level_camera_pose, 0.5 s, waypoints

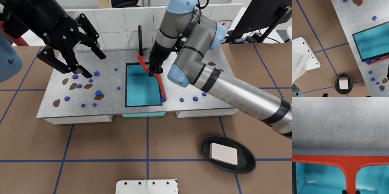R 19 503 413, -29 96 -4, 16 0 -99, 19. L -132 262 239, 49 85 -19, 34 0 94, 66. Camera 700, -1 87 49, 100 1 0
R505626353471596496516500401019 L467566310549585481534500594066

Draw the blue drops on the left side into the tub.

R499624351471596496515500401000
